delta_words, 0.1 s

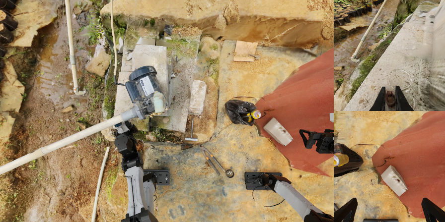R 558 643 -31, 0 89 45, 100 0 0, 95. L -236 827 30, -34 46 82, 93 2 37, 16. Camera 945, -2 100 8, 100 2 0

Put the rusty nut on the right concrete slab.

R right 0 L right 37 down 9 near 33 tipnear 4 cw 6 tipleft 2 close 15
